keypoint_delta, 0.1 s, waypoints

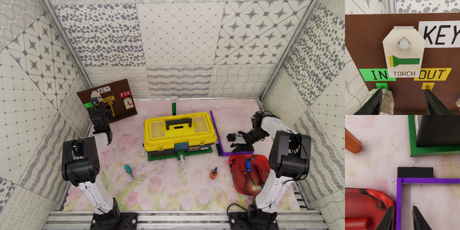R 307 830 427, -54 84 -6, -8 2 100, 28. L -416 709 628, -40 15 91, 92 2 40, 60. Camera 895, -2 78 62, 100 2 0

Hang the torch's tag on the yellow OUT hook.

R499500499501500505501500496 L499487497496489499504491503
